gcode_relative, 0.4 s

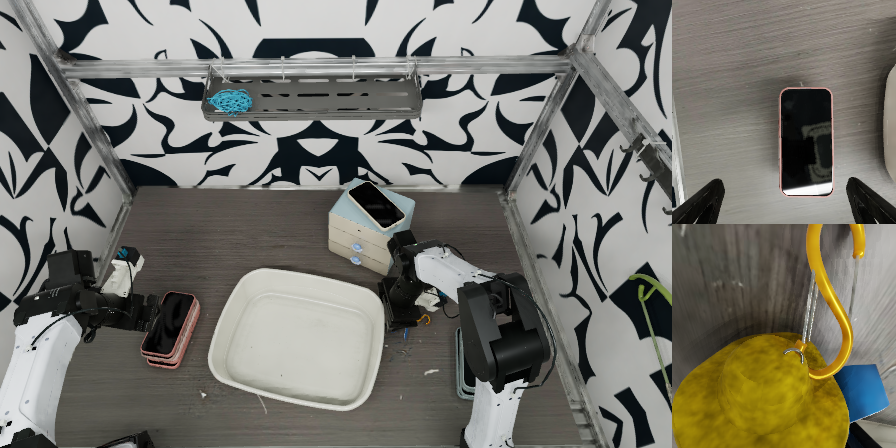R 323 -170 31, -5 24 -97, -99 -16 1, 65. L 284 359 159, 47 -6 -88, -17 -99 -3, 90. Camera -95 -42 910, 62 -1 -78, -1 -100 0

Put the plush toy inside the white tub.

T1 G91 G1 X4.5 Y-27.2 Z20.5 A0.0 B-0.3 C0.2 S24.7
